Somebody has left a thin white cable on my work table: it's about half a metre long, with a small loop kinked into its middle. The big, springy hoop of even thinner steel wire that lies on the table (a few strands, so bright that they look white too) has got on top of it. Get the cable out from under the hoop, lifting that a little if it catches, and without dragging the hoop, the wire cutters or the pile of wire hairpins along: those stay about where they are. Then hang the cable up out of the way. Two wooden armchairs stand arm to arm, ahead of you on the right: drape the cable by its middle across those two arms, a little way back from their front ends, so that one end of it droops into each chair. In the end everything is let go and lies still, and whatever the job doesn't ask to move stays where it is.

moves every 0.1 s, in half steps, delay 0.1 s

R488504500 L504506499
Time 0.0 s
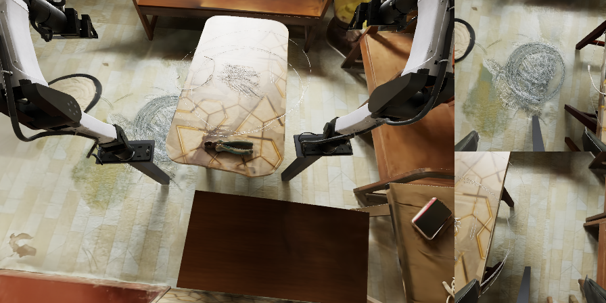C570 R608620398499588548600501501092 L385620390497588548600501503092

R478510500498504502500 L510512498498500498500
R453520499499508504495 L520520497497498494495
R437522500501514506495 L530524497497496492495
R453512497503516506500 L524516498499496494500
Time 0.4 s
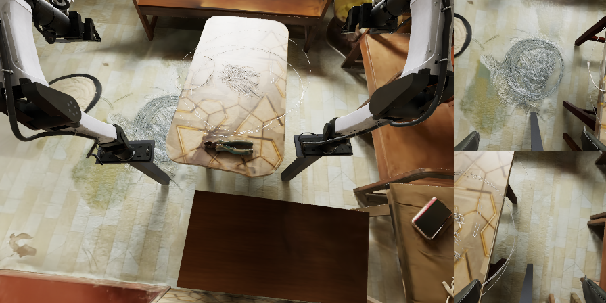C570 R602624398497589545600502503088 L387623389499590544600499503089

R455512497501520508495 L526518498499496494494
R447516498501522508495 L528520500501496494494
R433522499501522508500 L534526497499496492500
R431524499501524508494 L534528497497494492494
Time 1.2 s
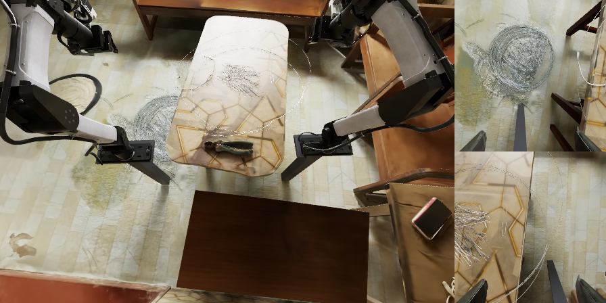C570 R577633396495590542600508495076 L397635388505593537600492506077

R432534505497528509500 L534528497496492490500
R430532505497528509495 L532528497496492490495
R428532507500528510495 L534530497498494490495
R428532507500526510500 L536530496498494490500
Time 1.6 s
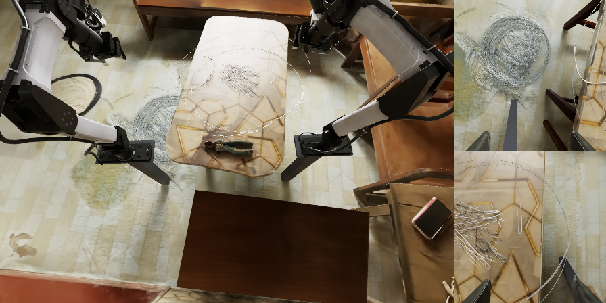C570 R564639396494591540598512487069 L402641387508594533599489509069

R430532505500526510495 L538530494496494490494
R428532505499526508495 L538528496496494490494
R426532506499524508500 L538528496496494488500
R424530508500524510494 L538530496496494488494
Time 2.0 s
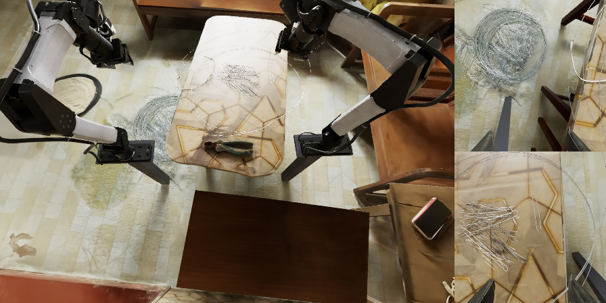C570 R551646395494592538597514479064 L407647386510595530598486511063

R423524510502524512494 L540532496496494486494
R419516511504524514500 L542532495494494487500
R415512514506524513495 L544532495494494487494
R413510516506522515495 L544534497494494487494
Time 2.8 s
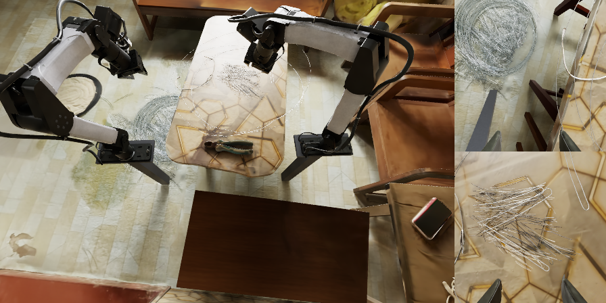C570 R525660394494594534592518465050 L418659385517595524596478517049

R409514513504520514495 L543540493490496487494
R409514513505520515495 L543538493490494487494
R409514513505520515500 L543540493490494485500
R409514513503520516494 L543540493490494485495
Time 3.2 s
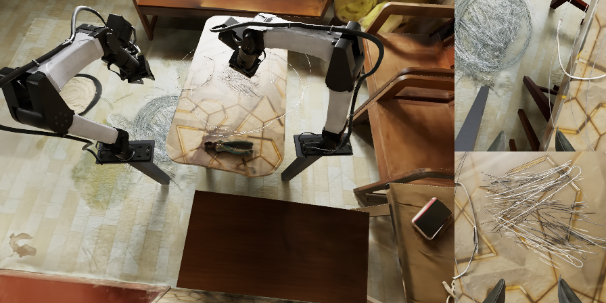C570 R512666394493594533588521458045 L424666384521595521595475519043

R407516513503520516494 L543538491490494487495
R409518511502520514500 L543538491488496488500
R410520508502520514495 L539536492490496487495
R412520506500518512495 L535532492490496489495
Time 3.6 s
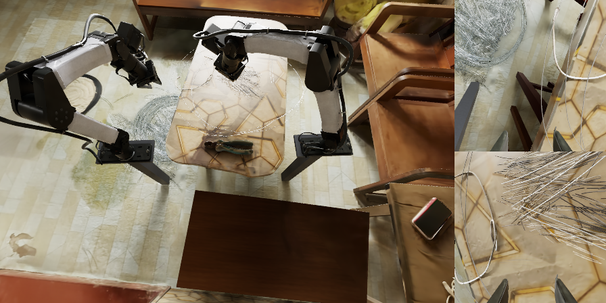C570 R497671395489594533584526452038 L429672384525595518593471523037

R420520507500518512500 L533528491490496489500
R440512506502514510500 L527520494492498491500
R450508504501514508500 L521514495495498493500
R454502503501512508500 L519510495497500494500
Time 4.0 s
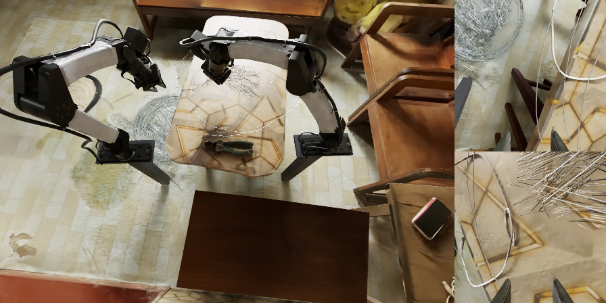C570 R486676395488594532579528446034 L432676383528595515592469525034

R454502505502510510500 L517510495497500494500
R462506504501510508500 L515510495495500495500
R468504503501508506500 L514508496495500495500
R472502500501506506500 L514508498
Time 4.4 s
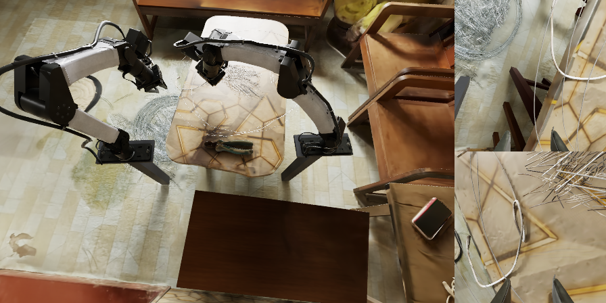C570 R480678396487594532577530443034 L433677383529595514591468526034

R474500500501506504495 L514504498
R476500500501506504495 L512504498
R472502502503506506500 L512504498
R474504500503506506500 L512504498
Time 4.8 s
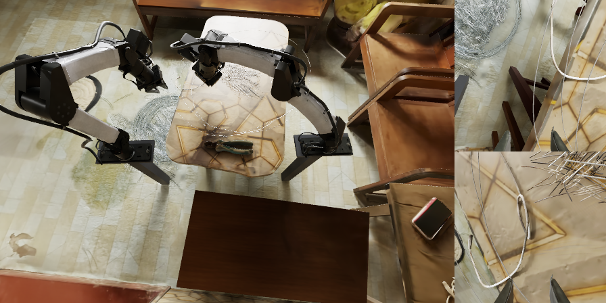C570 R477679396487594532575530442030 L434677383530594514591468527034

R480502501503504504500 L510504496
R488498500 L506502497
R492496501
R492494503
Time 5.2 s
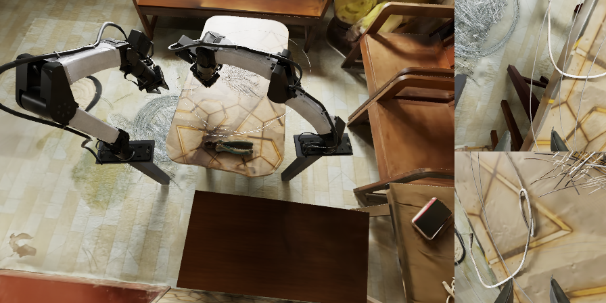C570 R475680395486594532575531441030 L435678382531594513590467527034

R494494503
R492494503
R494498501
R498500500
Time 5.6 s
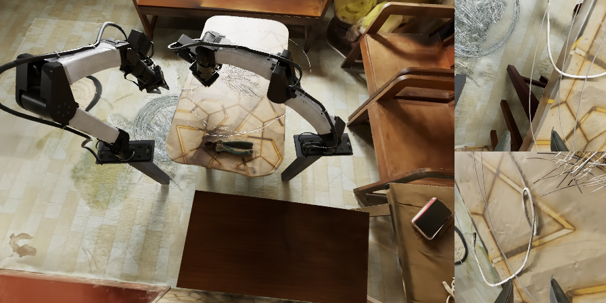C570 R474679395485593532574532441030 L435678382531594513590466527034

hold
hold
hold
hold
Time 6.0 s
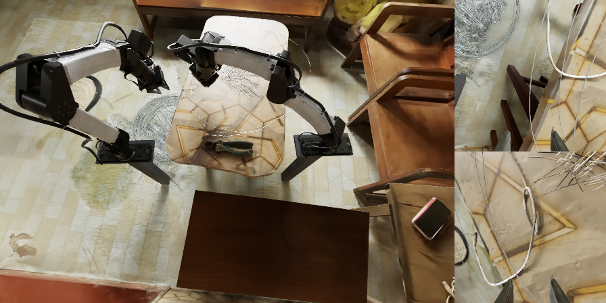C570 R474679395486593533574533441030 L435678382531594513590466527034

hold
R501508504 L500504502
R499514506 L502510502
R498532512498500498490 L507522503500500502494
R495546519498500498490 L509530503500500502494
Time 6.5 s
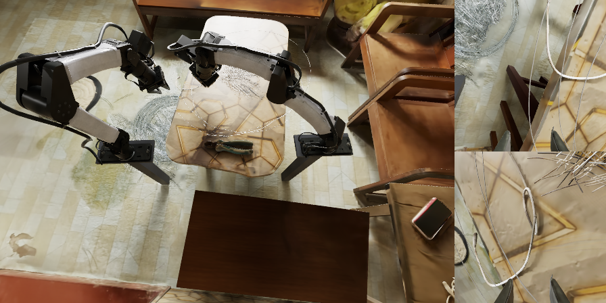C570 R474680395486593533574532440027 L436679383531594514590466526033

R492540515 L504522501
R493532517500498502495 L500524500
R491522522501500504495 L503524504
R499526520 L503526504
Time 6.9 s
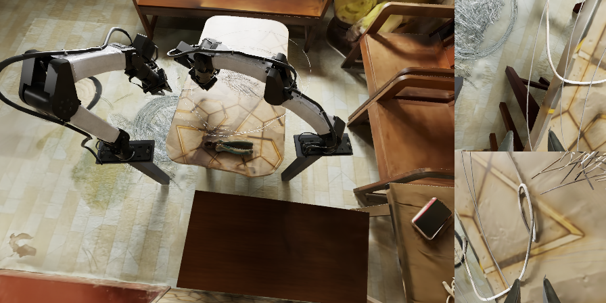C570 R473686396486593533574532440017 L437683383532594514590466525029

R501528520 L502524502498498502493
R499522520 L501520504500498502493
R495512519 L500518502
R493504519 L500516502
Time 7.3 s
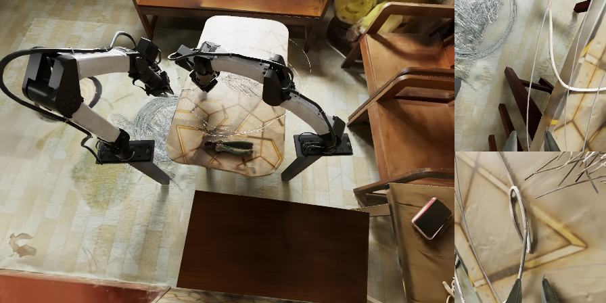C570 R473691397489594532574529440016 L439687384532594513590465526023

R495500517 L500512502
R495500519 L500512502
R497504517 L498512502
R499504516 L498510502
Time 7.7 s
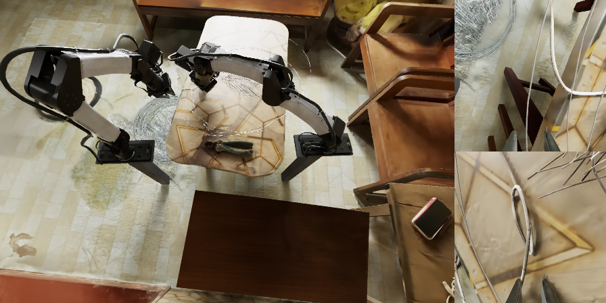C570 R472691398488594533574531440016 L440689384532594513590465526023

R498504514 L496506503
R498504514 L496502503
R500504514 L496500503
R500502514 L496500503
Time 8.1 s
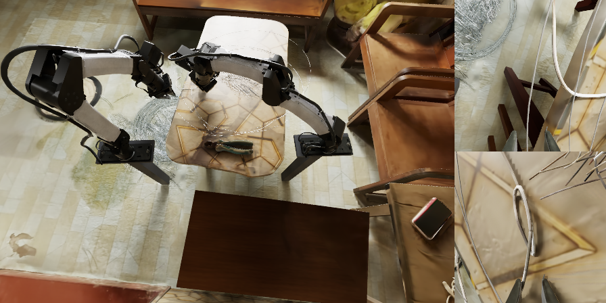C570 R472691398488594533573531440016 L440690384532594513590465526023

R500502514 L496500503
R500502510 L496500503
R499502504
hold
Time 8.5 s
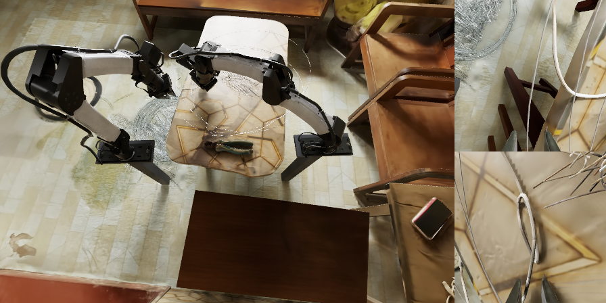C570 R473692400487593533573532440016 L440690384532594513590466526023

R497502496
hold
hold
hold
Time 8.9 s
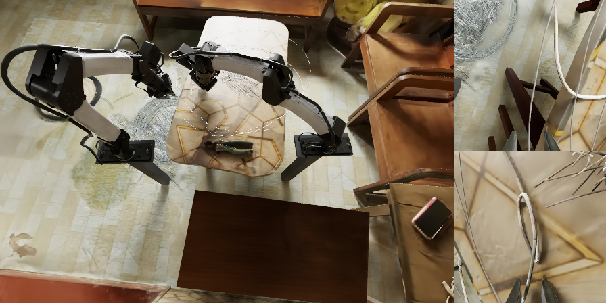C570 R472692400487594533574531440016 L439690384531594513590466526023

hold
R496500501 L500500500500500500495
R494502503 L498500500500500500495
R496502503500500500495 L498500500500500500495
R500502502500500498495 L498500500500500500495
R504502501500500498495 L498500500500500500495
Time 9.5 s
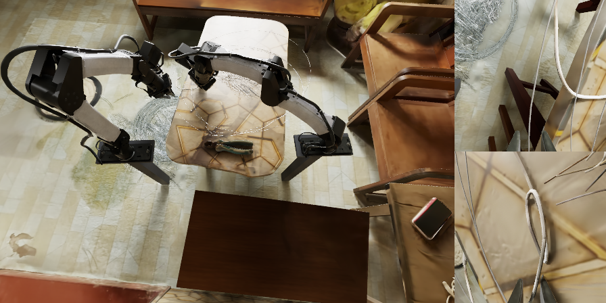C570 R470692401485593533573533440012 L439690384531594513590466526016

R504502501 L498500500500500500495
R508504499497500496495 L498500500500500500495
R508504499497500496495 L498500500500500500495
R506502501 L500500500500500500495
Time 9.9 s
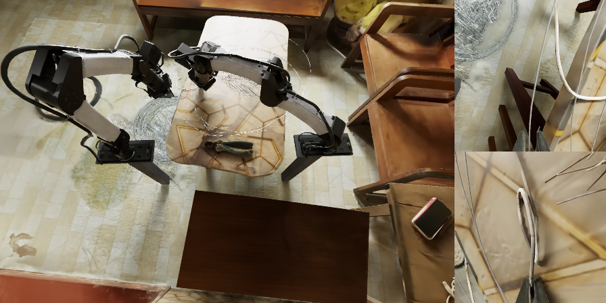C570 R470692401485593533573533441003 L439690384531594513590466526007

R506500501 L500500498500500500495
R506500501
R506500501
R506500501500500498508
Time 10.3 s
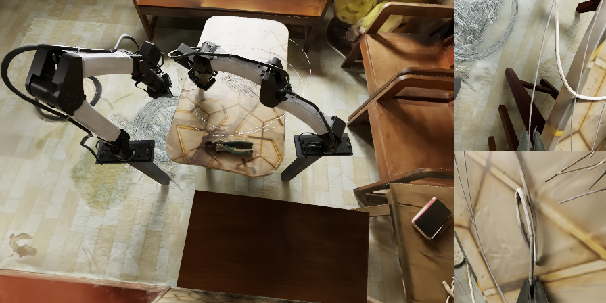C570 R470692401485593533573533441002 L439690384531594513590466526003

R506500501 L500500500500500500508
R504500501
R504500501
R504500501
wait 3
R502498500 L500498500
L500494500
R502496498 L500488500501500504500
R504494497 L500480502
R505492491502498498500 L501470508503500506500
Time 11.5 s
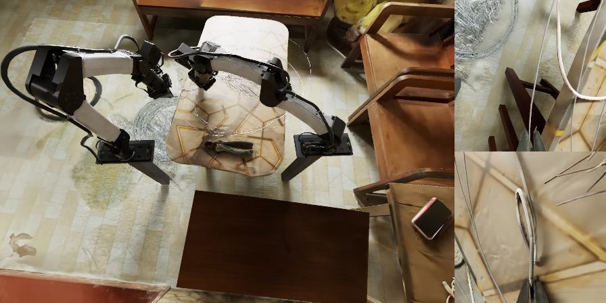C570 R470692401485593533574533441003 L439690384531594513591467526003

R508490487 L504460512505502507500
R510486474503490495500 L507458517507502507500
R512484462503484495500 L509456521509502505500
R516480447505476491500 L509460521509500503500
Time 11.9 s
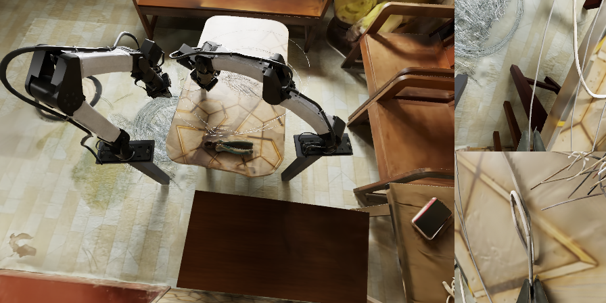C570 R474692399488594532575529441003 L438688382527596510592471526003

R518476438507472491500 L509462521511500502500
R517474428509468491500 L509468519510500500500
R518470424509464492500 L509470519510500498500
R523470427509464492500 L509472517508500499500
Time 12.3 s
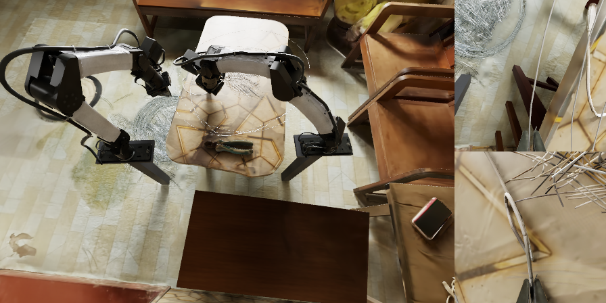C570 R481692392492594532584524451003 L438686383525596511593473526003

R530470432509464492500 L509472517508500499500
R533468438511464494500 L509474519508500499500
R536468444512464496500 L511474518508500499500
R540466449512462496500 L508478515508500499500
